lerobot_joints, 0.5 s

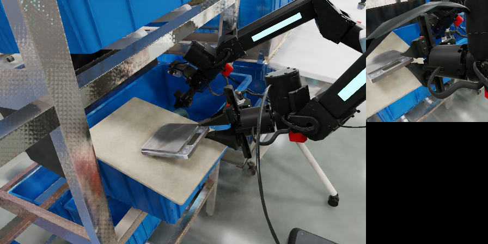R joints 20 157 123 -24 10 17, 599 -66 67, 55 0 -83, -1 100 -1, 86. L joints -23 101 32 41 -36 81, 407 189 202, 89 26 -38, 39 -2 92, 24. Camera 210 635 610, 38 -68 -62, -87 -49 0
{"right_j1.pos": 19.8, "right_j2.pos": 157.0, "right_j3.pos": 122.8, "right_j4.pos": -24.5, "right_j5.pos": 10.0, "right_j6.pos": 16.9, "right_grip.pos": 99, "left_j1.pos": -22.6, "left_j2.pos": 101.2, "left_j3.pos": 32.0, "left_j4.pos": 40.6, "left_j5.pos": -35.7, "left_j6.pos": 80.5, "left_grip.pos": 28}

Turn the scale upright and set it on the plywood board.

{"right_j1.pos": 19.8, "right_j2.pos": 157.1, "right_j3.pos": 122.8, "right_j4.pos": -24.5, "right_j5.pos": 10.0, "right_j6.pos": 17.1, "right_grip.pos": 100, "left_j1.pos": -22.8, "left_j2.pos": 97.6, "left_j3.pos": 35.2, "left_j4.pos": 19.3, "left_j5.pos": -33.9, "left_j6.pos": 76.1, "left_grip.pos": 37}
